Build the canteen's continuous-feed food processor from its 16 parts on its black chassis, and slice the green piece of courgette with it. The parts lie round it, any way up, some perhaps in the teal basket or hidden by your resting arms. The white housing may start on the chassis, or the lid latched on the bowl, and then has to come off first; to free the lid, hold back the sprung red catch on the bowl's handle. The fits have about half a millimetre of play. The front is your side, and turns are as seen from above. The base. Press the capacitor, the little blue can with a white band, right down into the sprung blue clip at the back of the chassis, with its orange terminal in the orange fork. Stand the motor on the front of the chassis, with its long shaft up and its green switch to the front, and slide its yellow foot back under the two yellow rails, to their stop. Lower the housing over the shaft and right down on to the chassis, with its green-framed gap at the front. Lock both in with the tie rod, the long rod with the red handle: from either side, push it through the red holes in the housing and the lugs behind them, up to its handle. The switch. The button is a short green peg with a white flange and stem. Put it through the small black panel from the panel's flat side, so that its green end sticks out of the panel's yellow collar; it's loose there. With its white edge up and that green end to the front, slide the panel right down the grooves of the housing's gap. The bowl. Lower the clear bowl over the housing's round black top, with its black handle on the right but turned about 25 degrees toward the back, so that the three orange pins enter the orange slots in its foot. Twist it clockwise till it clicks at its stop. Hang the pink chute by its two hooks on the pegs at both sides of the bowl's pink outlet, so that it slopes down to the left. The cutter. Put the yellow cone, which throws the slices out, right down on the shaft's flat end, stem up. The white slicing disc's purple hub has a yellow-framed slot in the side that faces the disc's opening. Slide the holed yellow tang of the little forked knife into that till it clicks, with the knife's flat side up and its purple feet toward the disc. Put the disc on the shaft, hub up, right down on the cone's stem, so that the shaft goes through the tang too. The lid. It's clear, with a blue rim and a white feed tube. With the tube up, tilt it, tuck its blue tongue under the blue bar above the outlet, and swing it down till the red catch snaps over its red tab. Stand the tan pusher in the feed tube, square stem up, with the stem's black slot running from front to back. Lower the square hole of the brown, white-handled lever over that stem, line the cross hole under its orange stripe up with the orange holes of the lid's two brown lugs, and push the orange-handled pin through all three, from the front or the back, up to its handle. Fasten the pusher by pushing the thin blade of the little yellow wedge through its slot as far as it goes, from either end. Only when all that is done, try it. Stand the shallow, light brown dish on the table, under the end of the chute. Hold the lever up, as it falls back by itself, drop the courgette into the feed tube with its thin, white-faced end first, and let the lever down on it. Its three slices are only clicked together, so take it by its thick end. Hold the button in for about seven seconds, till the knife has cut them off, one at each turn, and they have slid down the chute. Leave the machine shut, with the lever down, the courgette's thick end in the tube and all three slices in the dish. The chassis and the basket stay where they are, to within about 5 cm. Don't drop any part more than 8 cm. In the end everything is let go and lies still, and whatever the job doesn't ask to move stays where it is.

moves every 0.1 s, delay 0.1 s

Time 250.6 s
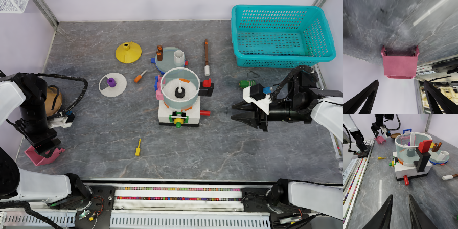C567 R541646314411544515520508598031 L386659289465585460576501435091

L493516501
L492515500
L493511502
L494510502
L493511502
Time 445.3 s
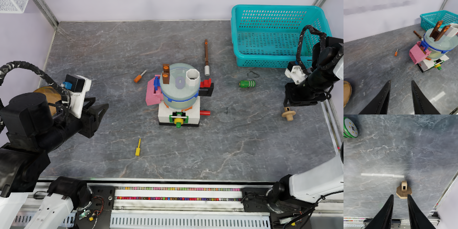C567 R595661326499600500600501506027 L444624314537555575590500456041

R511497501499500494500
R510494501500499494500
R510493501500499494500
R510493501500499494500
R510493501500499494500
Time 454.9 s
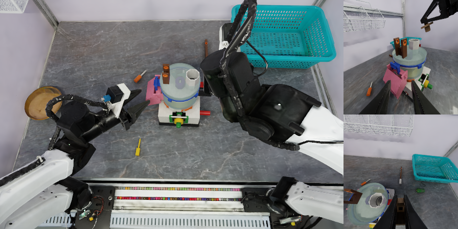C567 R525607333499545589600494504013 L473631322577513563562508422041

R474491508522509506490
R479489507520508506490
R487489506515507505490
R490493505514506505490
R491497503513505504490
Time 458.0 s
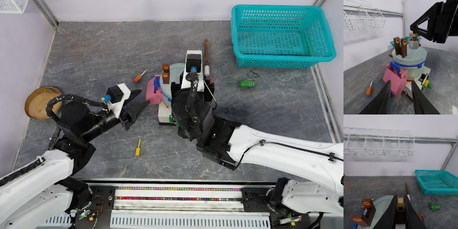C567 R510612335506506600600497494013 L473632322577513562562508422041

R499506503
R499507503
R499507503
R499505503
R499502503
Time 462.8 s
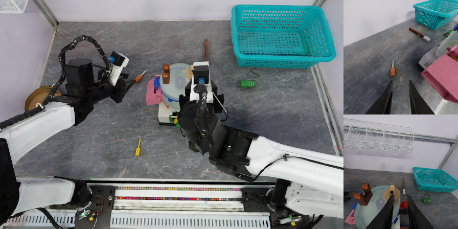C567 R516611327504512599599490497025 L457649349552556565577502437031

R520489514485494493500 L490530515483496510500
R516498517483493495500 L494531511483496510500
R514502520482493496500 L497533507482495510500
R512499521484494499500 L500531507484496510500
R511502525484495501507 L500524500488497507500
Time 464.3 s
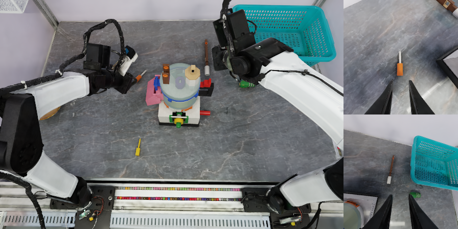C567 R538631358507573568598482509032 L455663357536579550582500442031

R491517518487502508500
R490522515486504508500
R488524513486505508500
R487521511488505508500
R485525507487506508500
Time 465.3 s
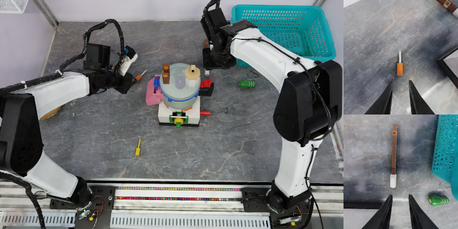C567 R533658366504594535600495502032 L455663357536579550582499442031

R488502500496503505500
R488502500497503505500
R488501500498502504500
R488500500498502504500
R488499501498502504500
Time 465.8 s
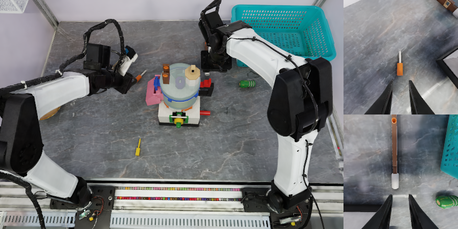C567 R532662365502596529600498498032 L455663357536579550582499442031

R488499502498502504500
R489498501499501503500
R490496501
R492494502
R492493502
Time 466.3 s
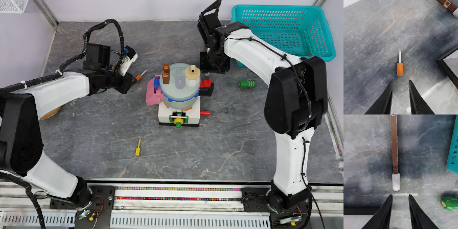C567 R531664365501596526600500496032 L455663357536579550582499442031

R492493502
R492493502
R492493502
R493494502
R494496500
R495498499
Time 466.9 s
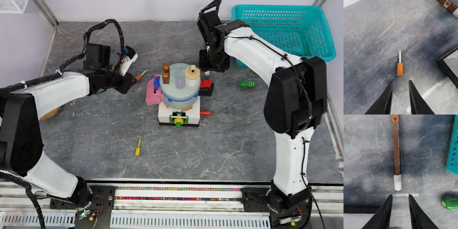C567 R530663366500596527600501495032 L455663357536579550582499442031

R497500498
hold
hold
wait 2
L502508505
L504514509501499499500
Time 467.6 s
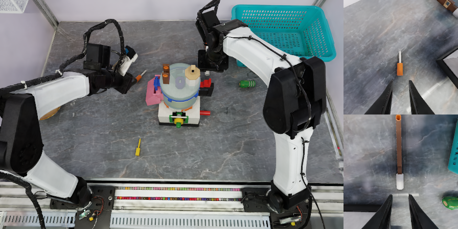C567 R529663365500596527600502496032 L455664357536579550582499442031

L504517512
L505512512
L507506512
L507502512503500499500
L506498510
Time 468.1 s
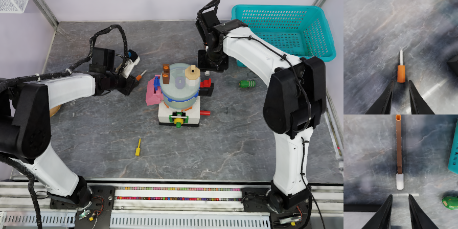C567 R529663365500596527600502496032 L455671360535580548582498443031

L506497511
L506496512503500499500
L507498513
L507500511
L506501508
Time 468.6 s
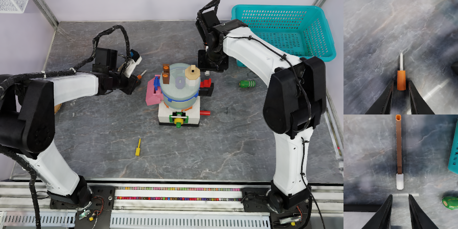C567 R529663365500596527600502496032 L457673362535579550582499443031

L504501505
L503501503
L503501502
L503501502
L503501502
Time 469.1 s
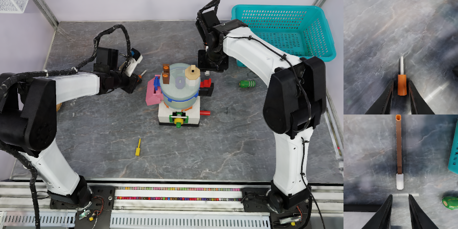C567 R529663365500596527600502496032 L457673363536578551582500443031

L502501501
hold
L500501498
L500501498
L500501498
L500501498
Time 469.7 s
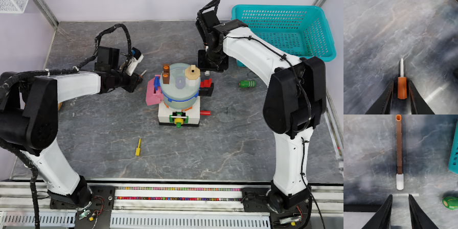C567 R529663365500596527600502496032 L458673364536578551582500443031

L500501498
L500501498
hold
hold
hold
L500501498
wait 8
L500501498500500500469
L500501498500500500469
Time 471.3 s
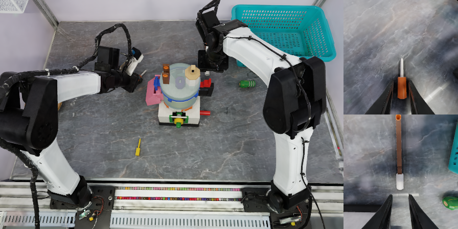C567 R529663365500596527600502496032 L458673364536578551582499443023

L500501498500500500487
L500501499500500500487
L500501498500500500487
L500491498
L500481498
L500471498
L500462500
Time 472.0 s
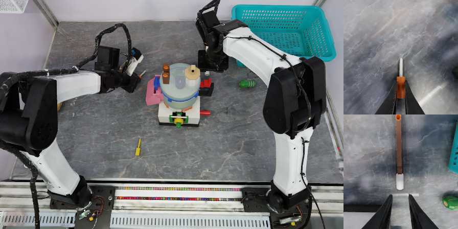C567 R529663365500596527600502496032 L458673363535580549582498443014

L500463506504500499490
L501465512507500499490
L501469514509499498490
L501472515509499498490
L501471516510500498490
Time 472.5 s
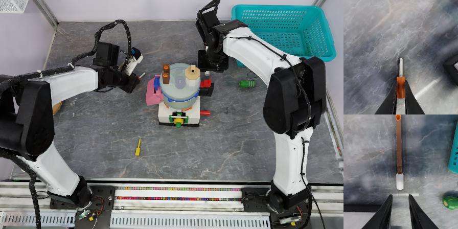C567 R529663365500596527600502496032 L457670359534584543582496443014

L501471517511500498490
L502473516510500498490
L501479513508500499490
L500489510506500499490
L500497505
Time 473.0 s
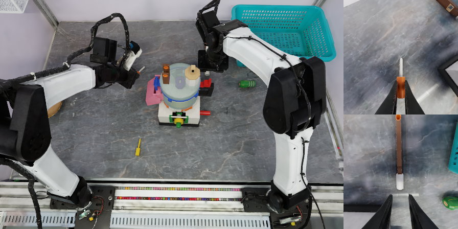C567 R529663365500596527600502496032 L458664363535580549582498443014

L500501502
L500502500
L499503499
L500504498
L500504497
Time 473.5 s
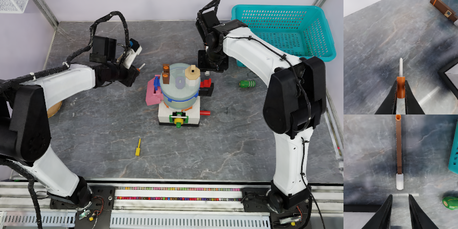C567 R529663365500596527600501496032 L458662364536578551582499443014

L500504497
L499504497
L500504497
L500504497
L500504497
L499503498
L499502499
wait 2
R499508503499499500500
R499514505499498499500
R499515505
R499520505
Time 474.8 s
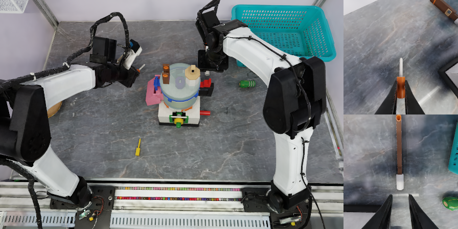C567 R528663366499596527600502496032 L458663364536578551582499443014

R499523505
R500525504
R500523503
R501522502
R501522503
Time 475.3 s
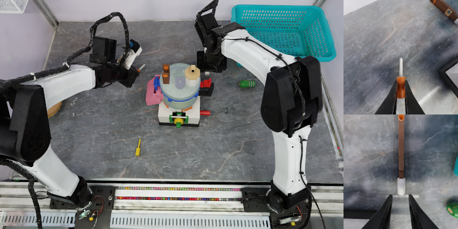C567 R528666367499596528600502498032 L458663364536578551582499443014

R502523503
R503524503
R503523502497500499500
R503519501
R502517500
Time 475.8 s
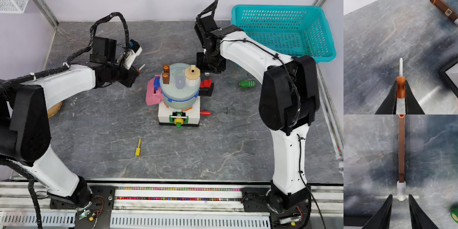C567 R528669368499596528600501498032 L458663364536578551582499443014

R502515500
R502515499
R502515499
R502513499
R501509499
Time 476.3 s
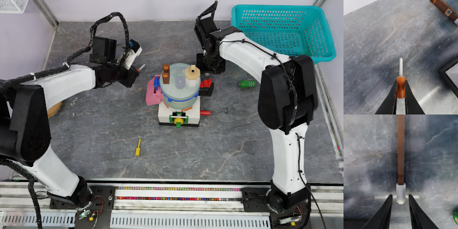C567 R528671368500596527600501497032 L458663364536578551582499443014

R500503499
hold
hold
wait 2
R499499500500500501468
R499499500500500501468
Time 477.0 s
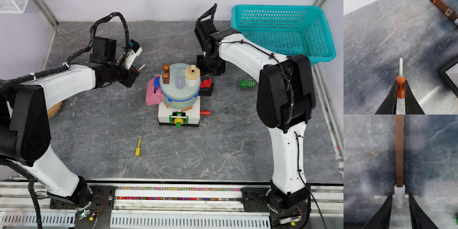C567 R529673368500597526600501498025 L458663364536578551582499443014

R500499500500500500484
R500499500500500500484
R500499500500500500484
R500489500
R500479500
R500469500
R500460501
R499465502
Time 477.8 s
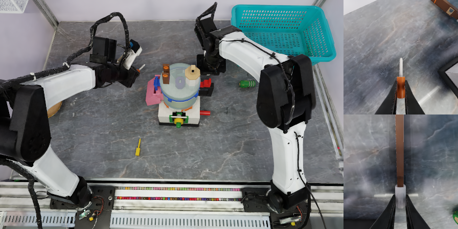C567 R529670368500597524600500498017 L458663364536578551582499443014

R500474501
R501481500
R500481501
R499481503503500501490
R499481504504500501490
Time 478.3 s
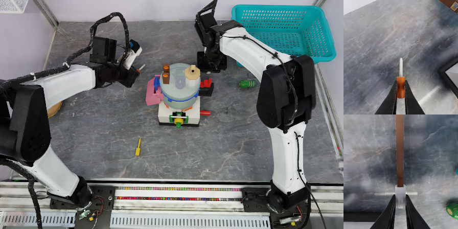C567 R529668367501597523600500498017 L458663364536578551582499443014

R498481505504500502490
R499483504504500501490
R499486504503500501490
R500492502
hold
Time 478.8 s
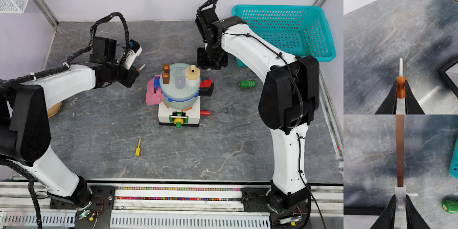C567 R528663368499597526600501498017 L458663364536578551582499443014

R501503499
R501504499
R501504499
R501504499
R501503499
R501503499
R501503499
R501503499
R501503499
R501503499
R501503499
R501503500
R501503500
R500503499
R499489499505493498490 L497486495500494494490
R498475498510487497490 L494472491500488488490
R497459498515481496490 L500457475500484482490
R495443504520479497490 L507440466503482479490
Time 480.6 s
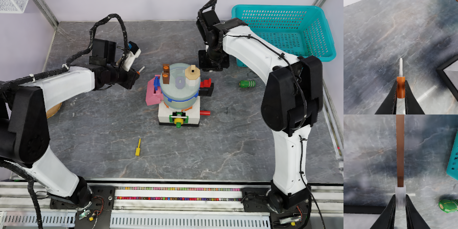C567 R530663366501596526600498504017 L458663361537579550585494447014

R491438505523478497490 L516433457504483477490
R489443502523477496490 L522438453503484477490
R489451498522477494490 L526448448500485477490
R489453497521477493490 L525455447497485477490
R489456499520480494490 L519463454496485479490
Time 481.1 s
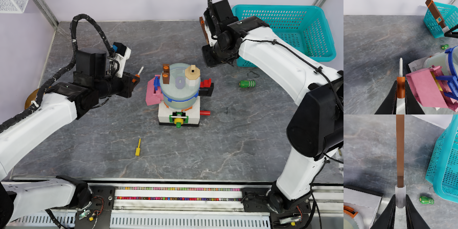C567 R531644364497588547595488528017 L465641342547566559588473461014

R489458500519483495490 L515468462496485482490
R489462500518485496490 L512473467496485484490
R490471501514488497490 L506482478497488488490
R490471500514489497490 L506482478497488487490
R490468499515488497490 L508480477497487486490
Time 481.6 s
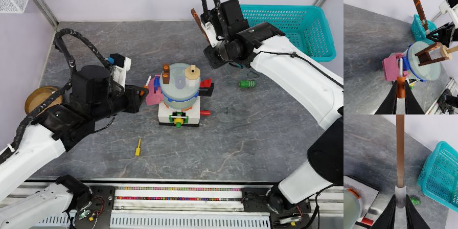C567 R531633361494581559587475543017 L474631326554559560583453471014

R489465495517487496490 L513475472497487484490
R489458493520486495490 L517471472497487480490
R488454492522485494490 L516472475496485478490
R489461496519488496490 L509480485496486482490
R490460495520488495490 L509481492495486480490
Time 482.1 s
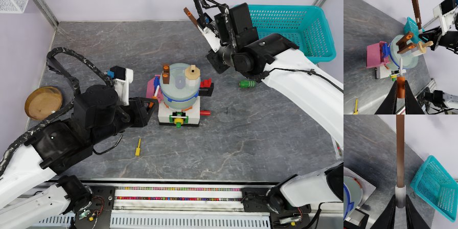C567 R530625356491572569576460551017 L483624312561552560575436480014

R490460492521487493490 L511480498495486477490
R490459487523486491490 L514480507494487473490
R489454485525485490490 L516479514494488470490
R489454486527486490490 L510481517497490476490
R490456486527487489490 L506482513500493483490
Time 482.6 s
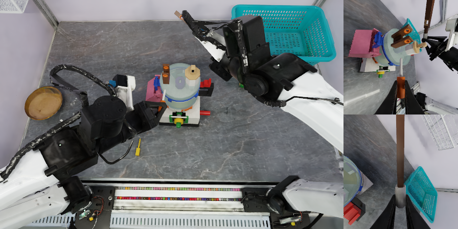C567 R530615349487559580559440554018 L488623311564546561560420497014

R490461486526488488490 L503481508503495488490
R491462486527489488490 L501482507504497491490
R491465486527490488490 L500485506504497493490
R492467486527491488490 L500487505503497494490
R492470487527493487490 L499489504503498495490
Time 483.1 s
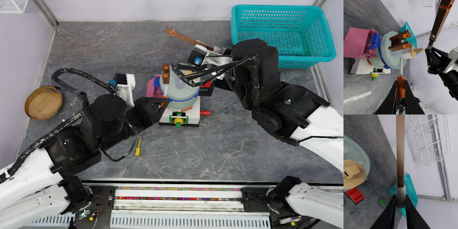C567 R529608341483541590536418545018 L490621313566541563553415500014

R492473488528494487490 L499491503502499497490
R493479490528495487490 L498494502
R494481492527496489490 L499496500
R494478496522498494490 L499496499
R494476498520498498490 L500497499
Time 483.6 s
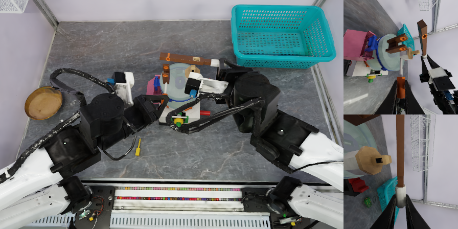C567 R528610335482525595509404526018 L490619313567538564550413499014

R494475500517499501490 L500498499
R495481499515499501490
R493483499514498501490
R493486498514498501490
R493489498513498500490
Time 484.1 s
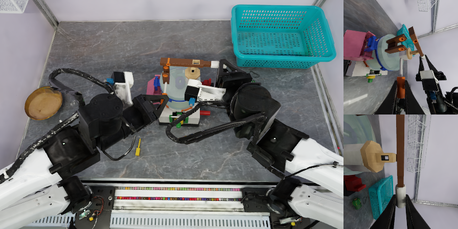C567 R528610334483513598500401514018 L489618313567537564550413499014

R492489499510498501490
R492490499507498502490
R492491500505498503490
R492491499504498503490
R492492499504498504490
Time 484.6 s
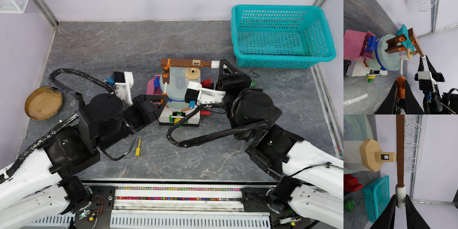C567 R528609334483507598497400507018 L489618313567537564550413499014

R492492499503498504490
R493492500503499504490
R496492500503499504490
R498492500502500503490
R500494500
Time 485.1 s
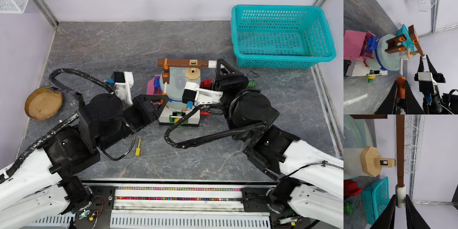C567 R526608334481505598499400504018 L489618313567537564550413499014

R500497500
R500497500
R500497500
R500497500
R500497500
R500497500
R500497500
R500497500
R500497500
R500498500
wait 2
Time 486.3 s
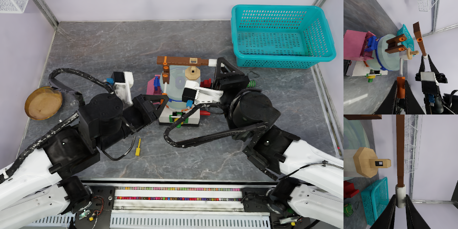C567 R526607334482503598500400504018 L489618313567538564550413499014

hold
hold
hold
hold
R500500499503499500490
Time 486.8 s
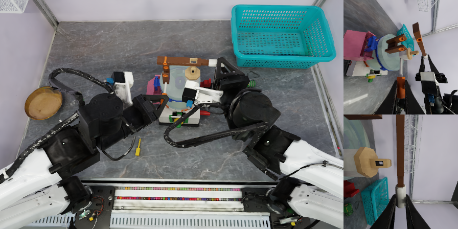C567 R526607334482504598500400504018 L489618313567538564550413499014

R499501499505499501490
R499503498508499501490
R499507497509498500490
R498513498506498498490
R498511498504499497490
R499507499502499498490
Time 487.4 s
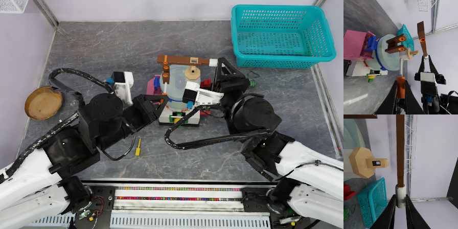C567 R526607333482496598502400496018 L489618313567538564550413499014

R499508498
R499511499
R500511499
R499511499500499497490
R499511499
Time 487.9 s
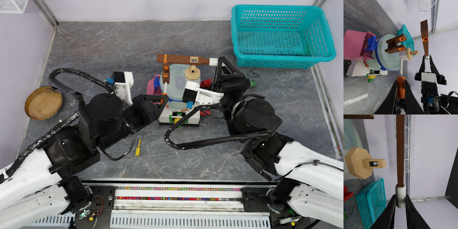C567 R526606333481494598503400495018 L489618313567538564550413499014

R499508500
R499504500
hold
hold
hold
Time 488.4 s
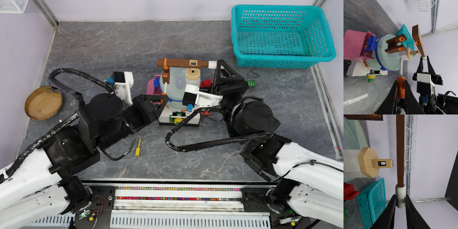C567 R526608333480494598501400495018 L489618313567538564550413499014

hold
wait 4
R501501502496500500490
R502502504493499500490
R501503504493499500490
R501498503496499501490
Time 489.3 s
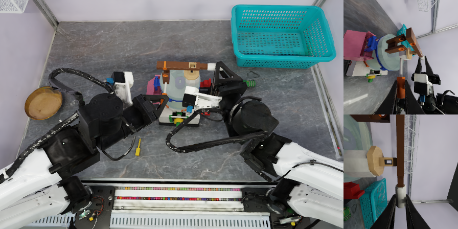C567 R526611333479499598499400498018 L489618313567538564550413499014

R501495502
R501494502
R501495502501500503490
R501498501501501503490
R500500501501501503490
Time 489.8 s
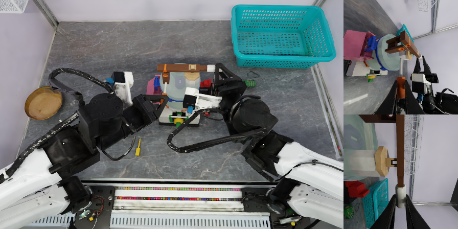C567 R526612333478501598498400501018 L489618313567538564550413499014

R500503501
R501502500
hold
R502498500
R502498500
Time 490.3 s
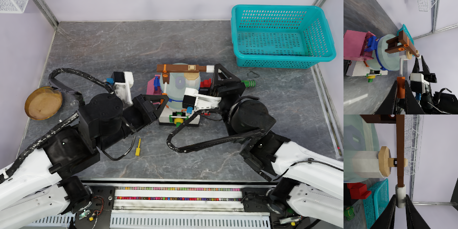C567 R525613334478501598499400501018 L489618313567538564550413499014

R502498501
R502499501
hold
hold
hold
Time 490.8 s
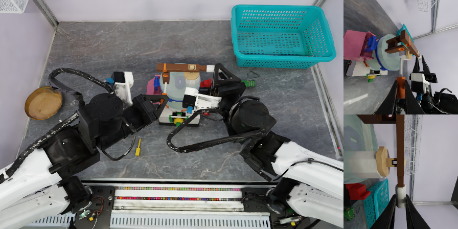C567 R525613334478500598500400500018 L489618313567538564550413499014

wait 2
R500502499 L499499502
R500505497499502500490 L498498505
R501506498 L498497506
R501507499 L498498507
R500506499 L499500506500501501490
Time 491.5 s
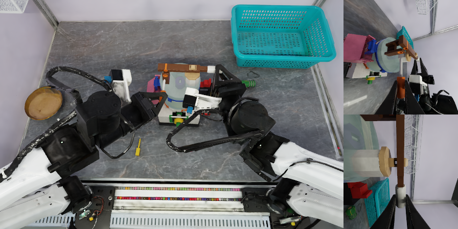C567 R526614333480500598501400501018 L488617315566536566549413499014

R499508499 L500502506
R499508499 L501504504499502502490
R499509499 L501504502499502502490
R500508499 L502504500499502502490
R500507500 L502505500
